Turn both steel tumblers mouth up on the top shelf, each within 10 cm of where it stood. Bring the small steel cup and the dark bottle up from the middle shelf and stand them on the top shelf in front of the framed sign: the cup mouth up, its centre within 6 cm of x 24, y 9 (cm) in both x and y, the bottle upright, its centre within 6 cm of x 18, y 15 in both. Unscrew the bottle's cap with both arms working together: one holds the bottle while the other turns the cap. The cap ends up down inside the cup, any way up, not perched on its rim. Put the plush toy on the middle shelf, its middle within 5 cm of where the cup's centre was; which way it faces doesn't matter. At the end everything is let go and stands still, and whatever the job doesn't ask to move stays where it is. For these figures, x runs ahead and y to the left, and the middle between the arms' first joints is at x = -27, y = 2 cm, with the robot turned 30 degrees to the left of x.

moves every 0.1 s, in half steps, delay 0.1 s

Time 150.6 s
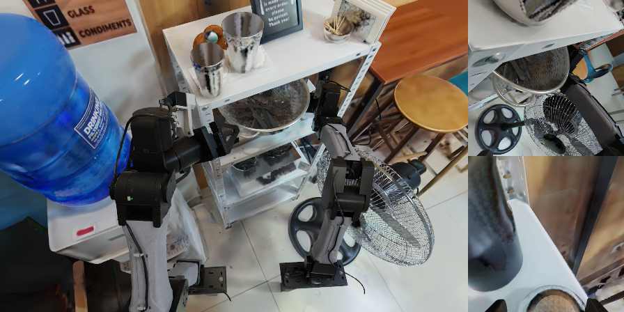C561 R569692425504541591600500495059 L491624333561542567570431480081

R511514496492494499500
R511526492490496498500
R511530492488496498500
R511530492488496498500
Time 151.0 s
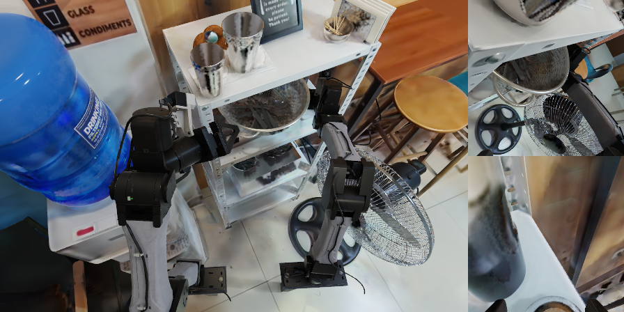C561 R569688426503539592600501496059 L491624333561542567570431480081

R511530492488496498500
R509524491490496498500
R505516495494496499500
R499508496
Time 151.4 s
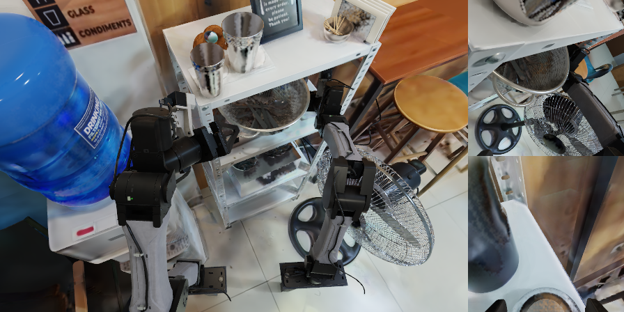C561 R571691425503542591600500497059 L491624333561542567570431480081

R496502499
hold
hold
hold
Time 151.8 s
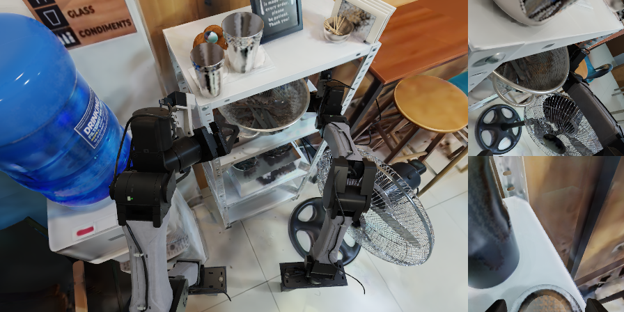C561 R570691425501543590600500499059 L491624333561542567570431480081

R500500500500502500495
R500500500500502500495
R500500500500502500495
R500500500500502500495
R500500500500502500495
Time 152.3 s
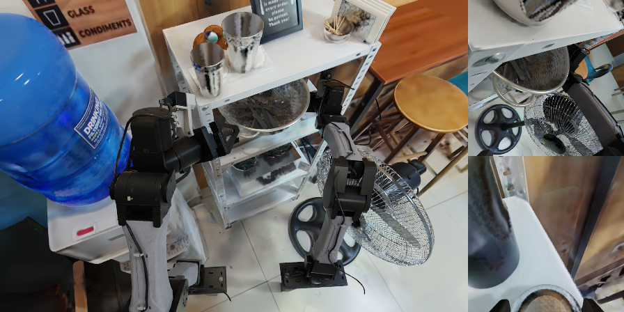C561 R570691425501543590600500499053 L491624333561542567570431480081

R500500500500502500495
R500500500500502500495
R502500500500502500495
R502500500500500500495
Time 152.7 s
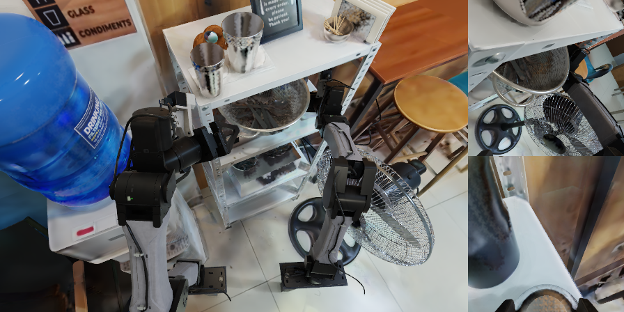C561 R570691425501543590600500499047 L491624333561542567570431480081

R502500500500500500495
R502500500500500500495
R500480488506502501508 L500500500500500500511
R501460478510504502500 L500500500500500500511
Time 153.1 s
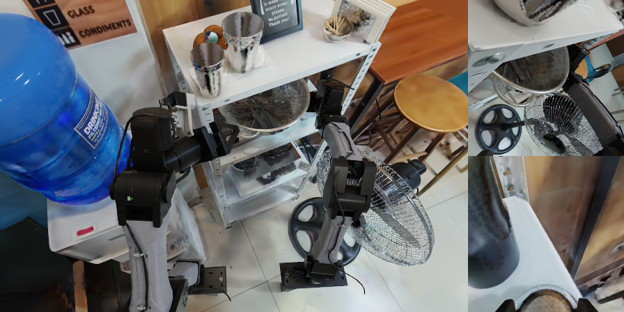C561 R570691425501543590600500499047 L491624333561542567570431480084

R501446458516506503500 L500500500500500500505
R502432439521508505500
R501428429526510504500
R503422430530512505500
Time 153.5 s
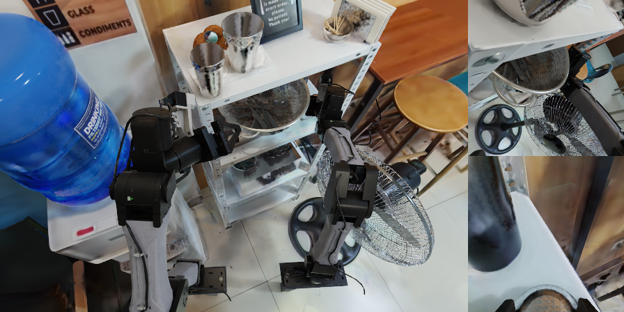C561 R570691419502542591600501497047 L491624333561542567570431480091

R503428428530512501500
R502434425531510499500
R494438420529504495500 L503502496496502499500
R487438415530498493500 L505502493494504497500
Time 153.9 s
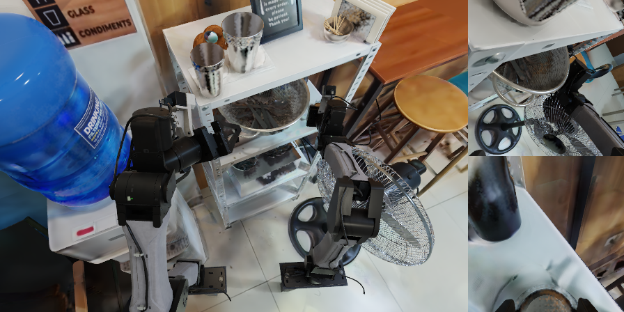C561 R570690407506538592600501493047 L491624332561542567570431480091

R487436439528496492500 L505504493494504497500
R483420443532490489500 L511508492487506490500
R479408440535482485500 L519508485480506485500
R478414436533480485500 L521508483478508482500
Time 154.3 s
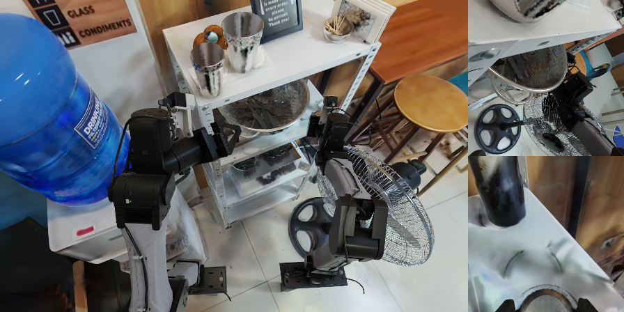C561 R569688396506532594600500493047 L491623331562542566569431480091

R472400435535476485500 L521506483477508480500
R474394435539474484500 L521506485475506478500
R475398427539474484500 L523506483475506478500
R472400423539474484500 L523504483475508478500
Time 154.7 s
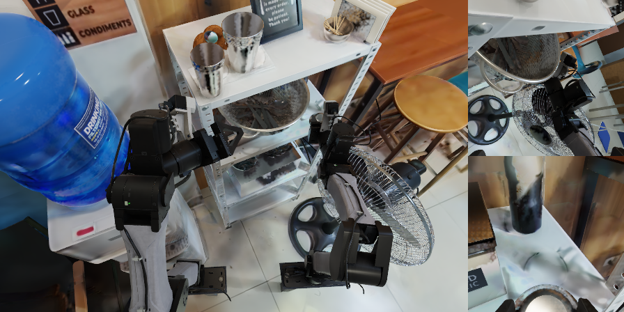C561 R566678387499522598600495502047 L493623329566542563563424484091

R468400422539474482500 L521504481475508478500
R466404424539474482500 L521502481473508478500
R466410422539474484500 L523504481473508478500
R465414417539474486500 L523502481473508478500
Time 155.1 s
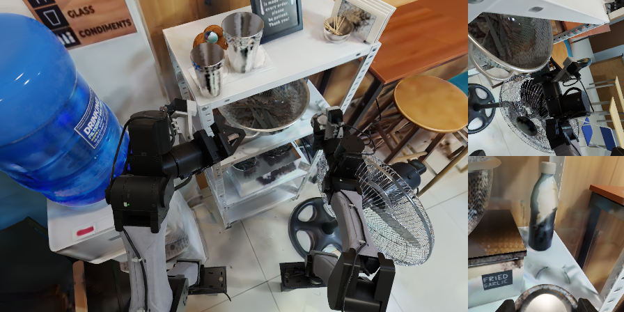C561 R563667377490508599599488511047 L495622326570541558556418489091

R463418415539474486500 L523502481471508477500
R468434434530480489500 L518504487477508482500
R466436434530480489500 L518502487477508482500
R465440430532480489500 L520504487475508480500
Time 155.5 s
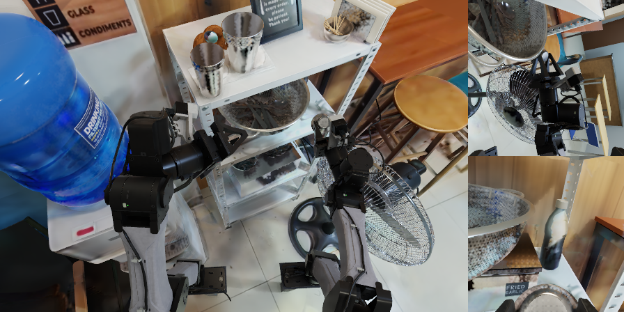C561 R559657367481494598597482518047 L497621324574539554550413495091

R463438417534478489500 L521500483473508478500
R467444430530482491500 L518502487477508482500
R462442431532482491500 L518502487475508482500
R457446428532480493500 L519500485475508482500
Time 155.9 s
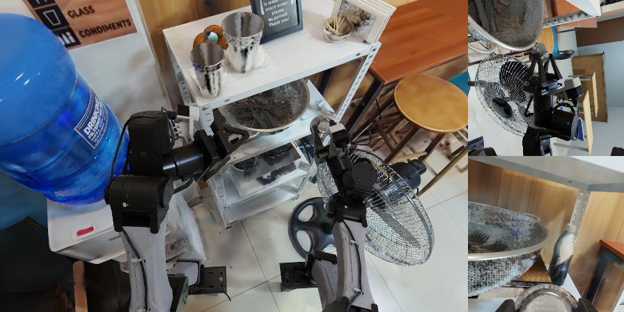C561 R556650358473483595595476522047 L498620322578538551543410501091

R454448422531478495500 L519500485473508479500
R446440417535476495500 L519500485471510479500
R442436416537474494500 L521500485471510479500
R447448425535476495500 L518500487473508481500
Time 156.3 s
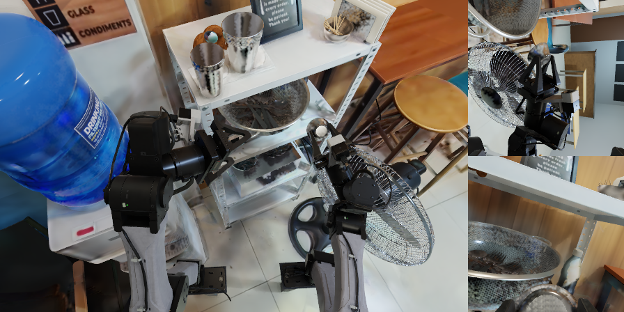C561 R550643349466472590592470526047 L500619320581536546536407508091

R439450425535472495500 L516500488473508481500
R435450425535470497500 L516498488475508482500
R442454432531474497500 L516500488476508484500
R443452428535474497500 L514500490476508484500
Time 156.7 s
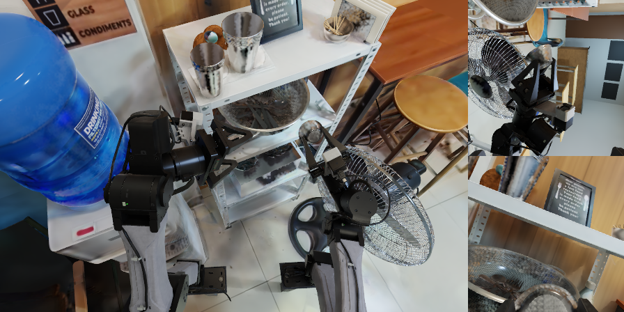C561 R542635340455460579588464532047 L501618318584534543530406515091

R443452426536474500500 L514500490476508484500
R452462436530476501500 L513500492480508487500
R452460430532476501500 L513500492480508487500
R453458426534474501500 L513500494480508487500
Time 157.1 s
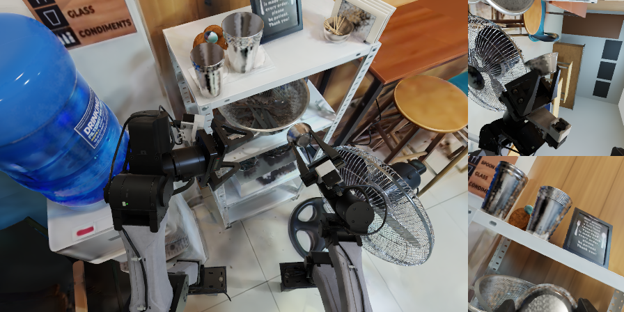C561 R534628332445449566583458537047 L502617317586532540526405520091

R458466435528478500500 L511500494482508489500
R464468435528480502500 L511502496483508491500
R468474444526482502500 L509502497483506491500
R470474449524484502500 L509506497483506491500
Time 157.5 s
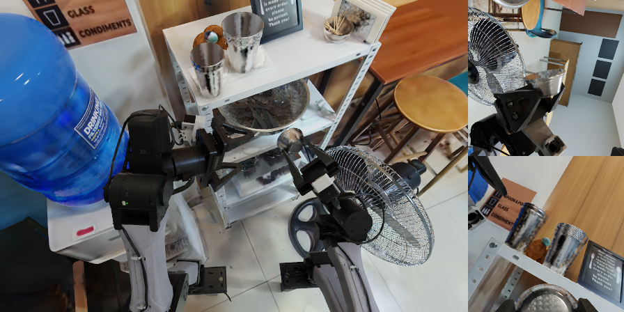C561 R527623324438440551578453541047 L503616317587531538523406523091

R476480460520488501500 L509506497485506494500
R479484466516490501500 L508506499487506494500
R485486469516492501500 L506506501488506496500
R486486473514494500500 L504504499492504497500
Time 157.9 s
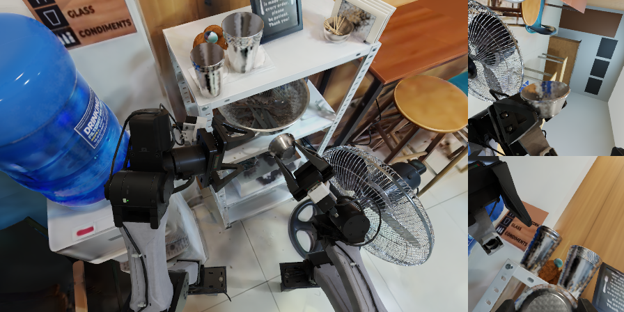C561 R522620319434437540575450544047 L503617316588530536521406527091

R488486474512494500500 L503502496
R486488473510494500500 L501500496
R486486473510494500500
R486484473512494500500
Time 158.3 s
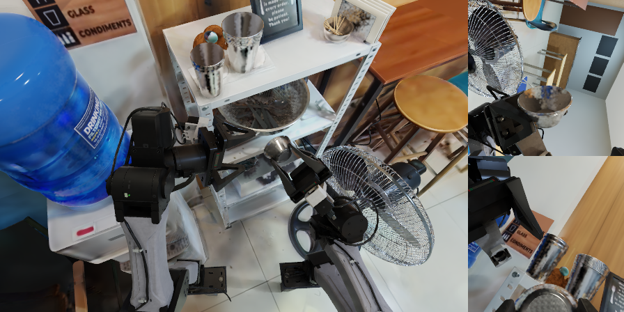C561 R520620317432436535573448545047 L504617317589530533520407530091

R493486481510496500500
R499486484508498501500
R501486484508500501500
R503486482508500501500
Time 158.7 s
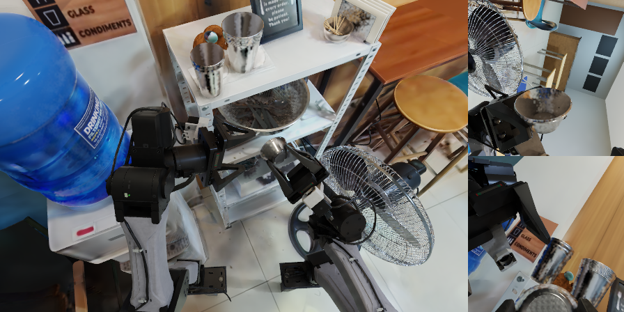C561 R518620316431435533571447546047 L504617317589530533520407530091

R501486482506500501500
R501488484
R502490486
R503494492
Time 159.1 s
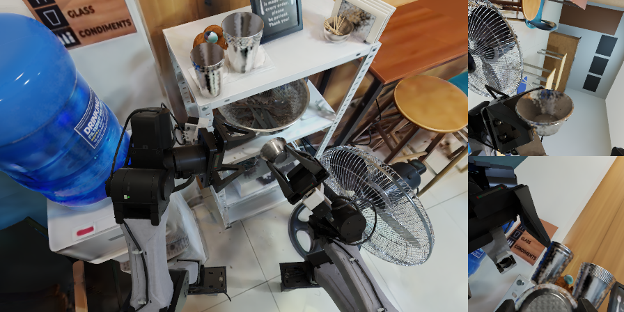C561 R518619315431435531571446545047 L504617316589530534520407529091

R503498496
hold
hold
R499502504
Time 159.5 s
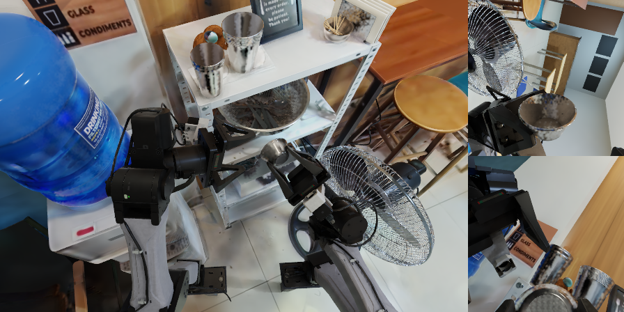C561 R518618314431434530572446544047 L504617316589530533520407530091

hold
hold
R499502504
R499502504
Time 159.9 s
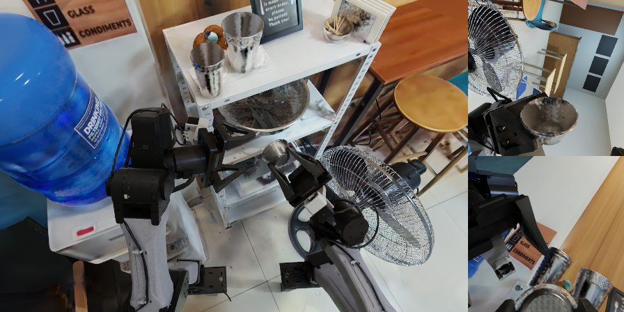C561 R519618313431434530572446543047 L504617316589530533520407530091

hold
hold
hold
L519498519508496501495
L536496538516492501495
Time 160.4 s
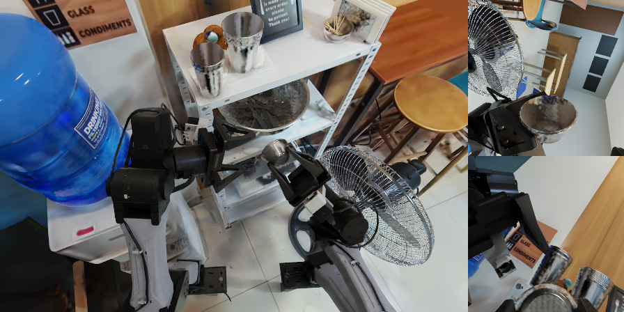C561 R519618313431434530572446544047 L504617316589530533520407530090

L533492538518490501494
L533486538516486499494
L531484533513486496495
L528488525507490497500
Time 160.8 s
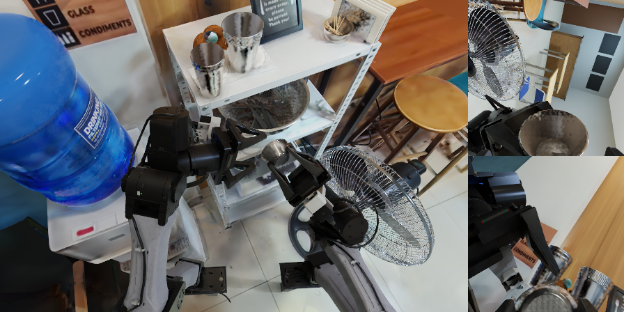C561 R518618313431434530572446544047 L510620319589531533522407528082

L522488526505490497500
L520488525507490497500
L523494522505492497500
L519494521505492497500
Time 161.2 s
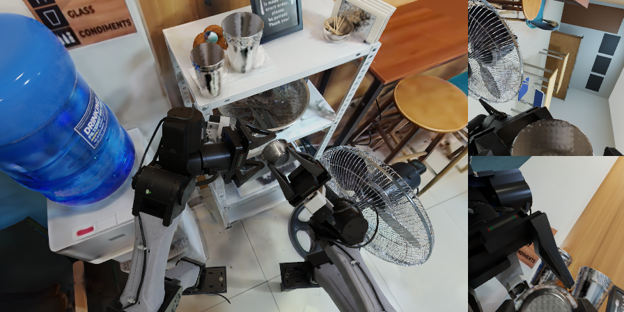C561 R519618313431434530572446544047 L515621320589531533522407529081

L514490516505494497500
L512486512505494495500
L515490510503496496500
L517494509
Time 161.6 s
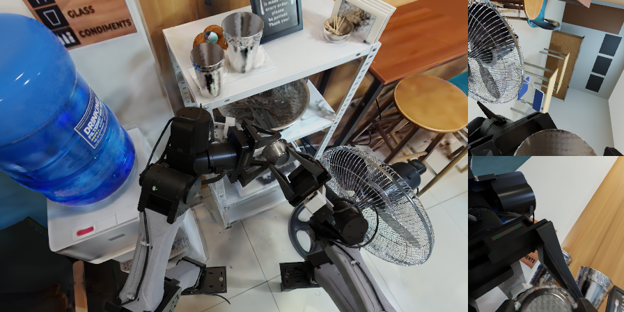C561 R519618313432434531572446544047 L517623320589531532522407530081

L513490508505496497500
L508490511505496497500
L504486513507494497500
L502484511507494497500
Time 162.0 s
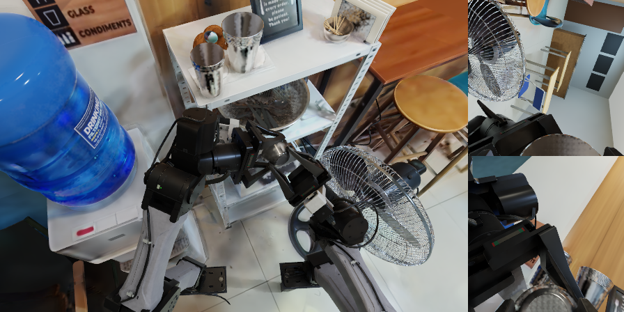C561 R519618313432434531572446544047 L519624320590532531522408531081

L502484511507494497500
L502484511507496497500
L502484511507496497500
L503486509507496497495
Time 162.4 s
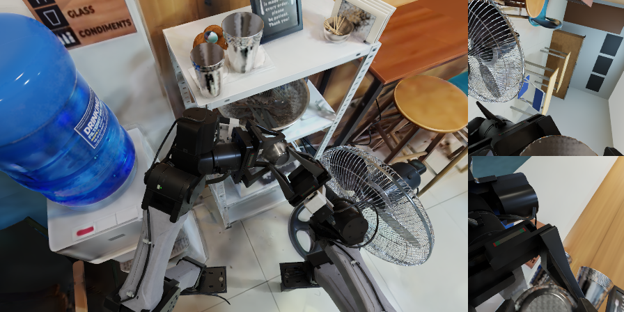C561 R519618313432434531572446544047 L519623321589532532522408531081

L501488506505498497495
L501492504502498498494
L500496502502498498494
L500498500500500500494
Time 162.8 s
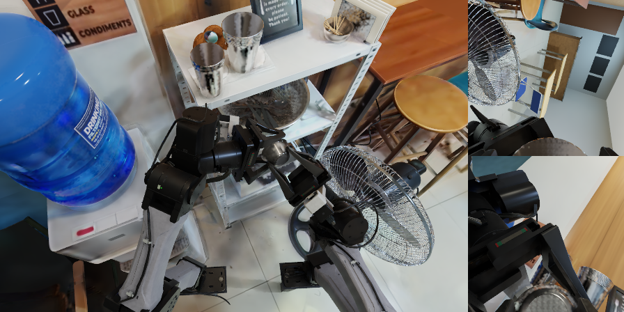C561 R519618313432434531572446544047 L520622322589530533520407529073

L500498500500500500494
L500500498500500500494
L500500498500500500494
L500500498500500500494
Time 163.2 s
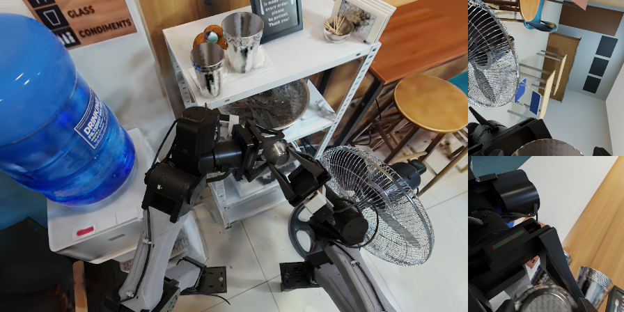C561 R519618313432434531572446544047 L520622322589530534520406529065

L498500498500500500494
L498500498500500500494
L498500498500500500495
L498500498500500500495
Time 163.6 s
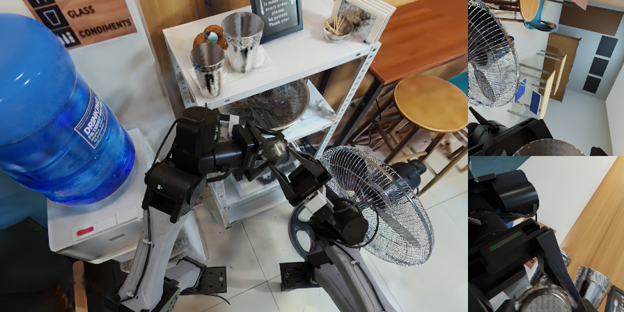C561 R519618313432434531572446544047 L520622322589530534520406529062

L498500498500500500507
hold
hold
hold
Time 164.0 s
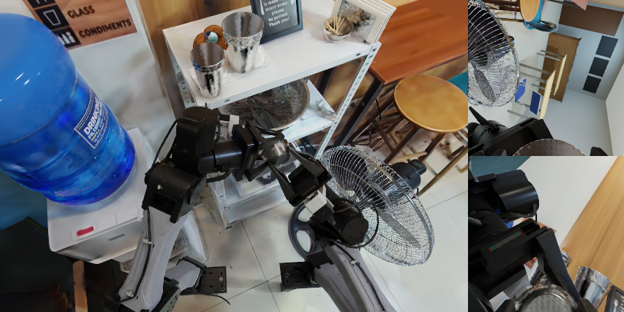C561 R519618313432434531572446544047 L520622322589530534520406529061

R500502500500500498514
R498502500500500498511
R498502500500500498506
hold
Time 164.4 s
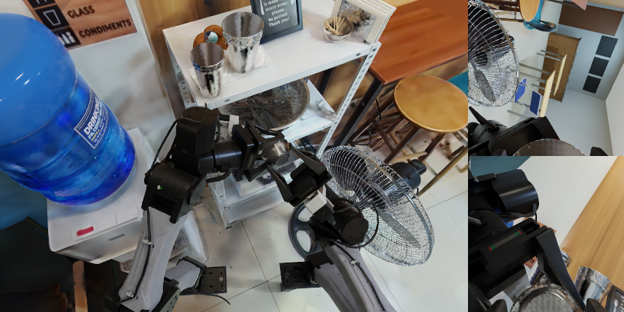C561 R519618313432434531572446544059 L520622322589530534520406529062

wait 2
R517518482507498497500
R536532463511496498500
R534532465511496498500
R533542469500494502500 L503500509504498503500
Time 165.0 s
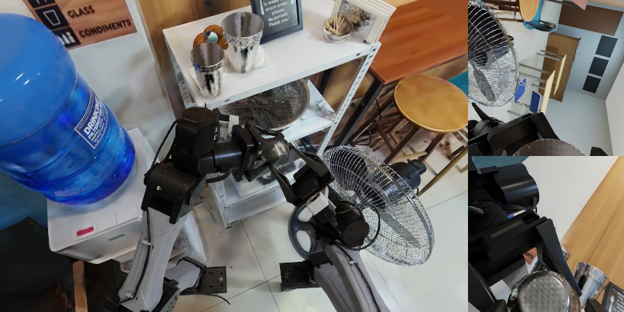C561 R522621314431435532572444541059 L520622322589529534520406529062

R535544471491494505500 L504498515507494505500
R540556490481500507500 L510492528517492509500
R536552500476500508500 L518484539528490513500
R530548505474498510500 L526474553540492516500
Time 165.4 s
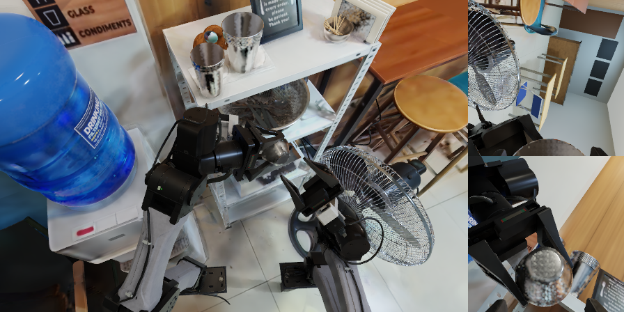C561 R527626311433435535573445540059 L520622322588530536521406528062

R529548509472502512500 L530466564549492520500
R528548515471504514500 L529460569555492521500
R527546521471504514500 L527458569559492522500
R532546540467506515500 L526454567559490522500
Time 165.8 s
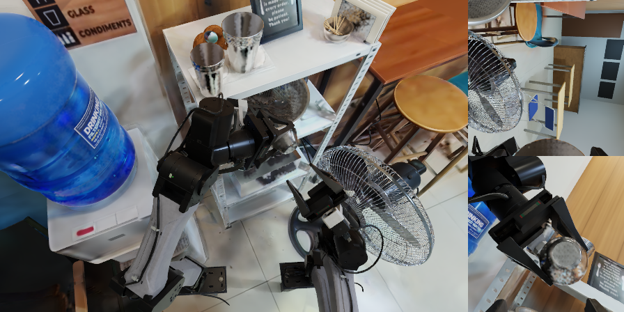C561 R532632311436436543577452543059 L525619330584532544530405511062

R535546550465508515500 L526452567561490522500
R536540556465510515500 L524448565561490522500
R535536560467512515500 L522446564561490522500
R538530569467512515495 L518442564562490520500
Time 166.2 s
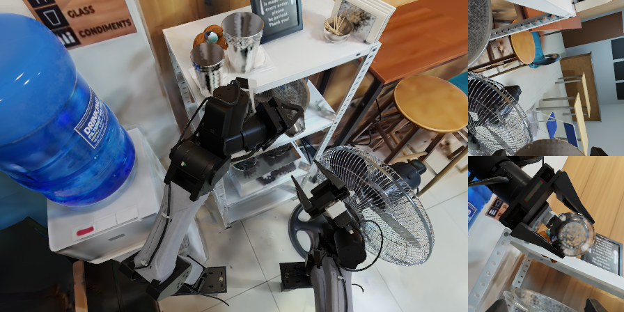C561 R535636316441439552580460544059 L528615337580529552539408492062

R544526580467516515495 L517440561562490520500
R550518591467520515495 L515440559562490520500
R552508591470522513500 L515438557562488520500
R553504589474522512500 L513440557561488522500
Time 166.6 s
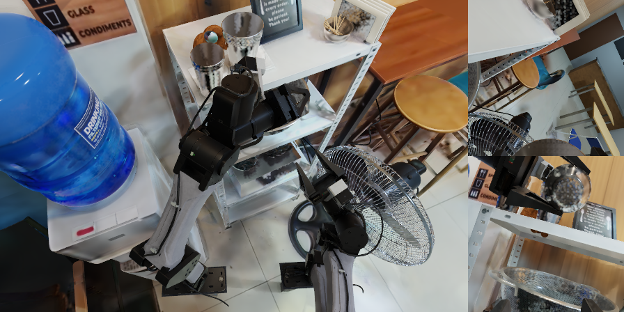C561 R540641328446448566584474547053 L530609345575522562550419469062

R555506590474524510500 L513440559561488522500
R555510586474524510500 L513442561561486522500
R554510580476526510500 L513448561559486524500
R553512571478526509500 L515454561559486526500
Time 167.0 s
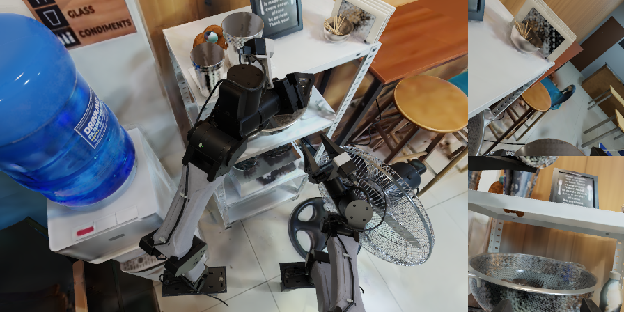C561 R546643342454457578588485544052 L532603353570513570560435453062

R552512567478526509500 L517454561559486526500
R551514563478524509500 L520462564559484526500
R551514561476524508500 L522464566558484528500
R551518563476524508500 L525470569556484527500
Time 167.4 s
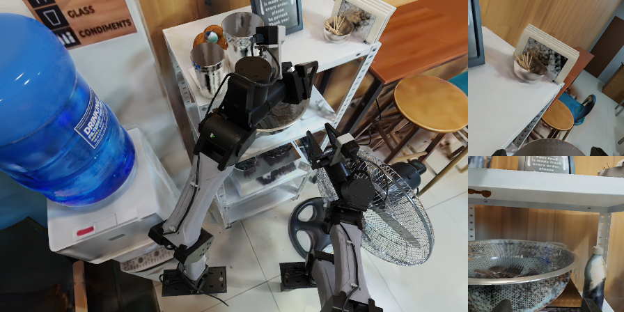C561 R551647354463468587592496538052 L534599361565505576570456443062

R550516565475522506500 L529478573554484529500
R551518573475520504500 L531484570551484526500
R553520577475518502500 L528482563547486524500
R548514566482514501500 L522480550542488517500
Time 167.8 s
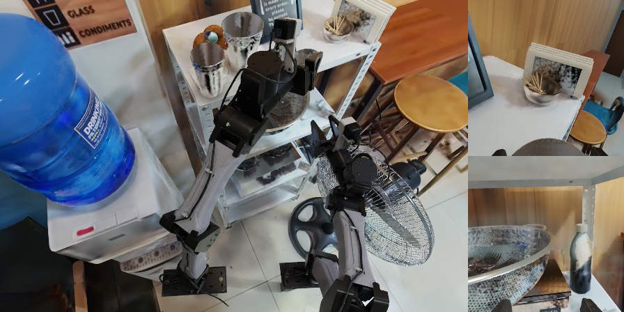C561 R557651365470482594595504531052 L538600371561498579578480440062

R546512568486514502500 L521486544532490513500
R543506572490512500500 L522492540527492510500
R544500580492512501500 L526504543521492509500
R534494556498510500500 L521504534515494506500
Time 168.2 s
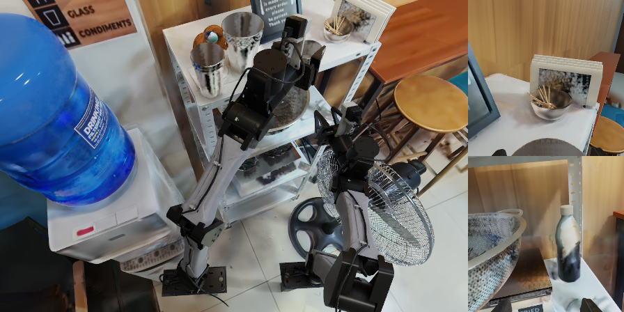C561 R562656377474493596596510527052 L540600377559493581580494441062

R525492557502510500500 L518504529511496506500
R520490564504508501500 L517502523508496503500
R521488584506510501500 L517504523506496503500
R514486563508508501500 L515508521
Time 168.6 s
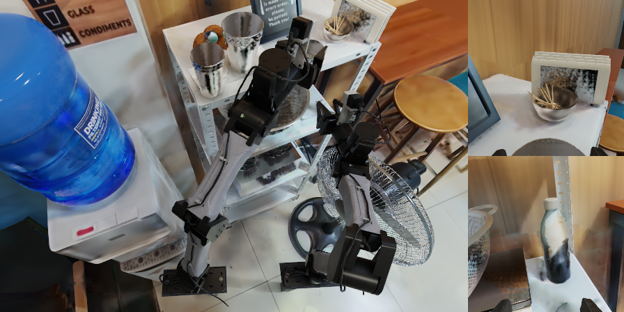C561 R566659388477498597596513523052 L542602380558493581581498442062

R500480561512506502500 L513512518
R496470566516504503500 L512512516
R491464582518504503500 L512512514
R490464586519502505500 L512510514
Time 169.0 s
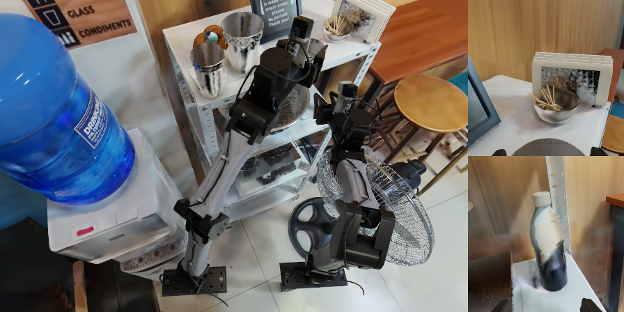C561 R565662399478501597597514522052 L542603381558493581581498442062

R490462575519502505500 L512512514
R492458564522502503500 L512510514
R492458547522502503500 L512512514
R496458540522502503500 L512510514
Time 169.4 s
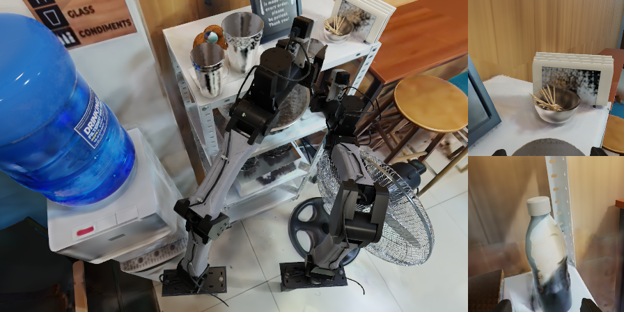C561 R563663411477499597596515523052 L542603381557493582582499442062

R496460536520502503500 L512510512
R497462532518502503500 L507506509
R498466526518500503500 L502498502
R496468524518500503500 L497488495
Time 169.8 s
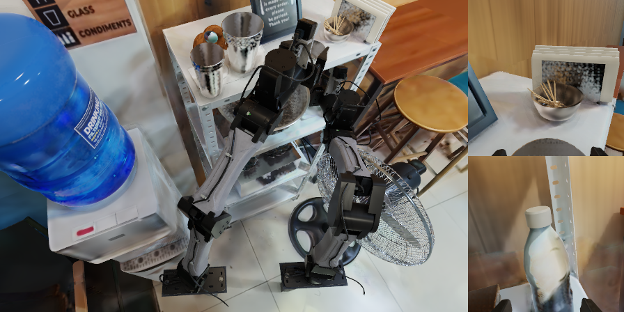C561 R562661416476497597596515524052 L544606384557494582582500443062

R499470522516500503500 L495484493
R496472524516500503500 L495488493
R495470521516500503500 L497488493
R496472515516500503500 L497490493
